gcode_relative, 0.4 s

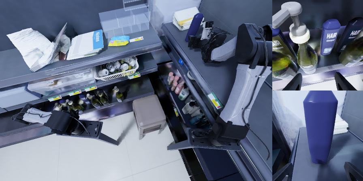R 605 -314 611, 97 18 -16, 18 -98 0, 91. L 191 609 172, 88 14 -46, 18 -98 5, 58. Camera -84 -1 1078, 49 8 -87, 8 -100 -5

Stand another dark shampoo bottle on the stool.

T1 G91 G1 X0.0 Y0.0 Z0.0 A0.0 B0.0 C0.0 S92.0
T2 G91 G1 X20.7 Y-37.9 Z-1.6 A0.2 B2.1 C2.9 S58.4
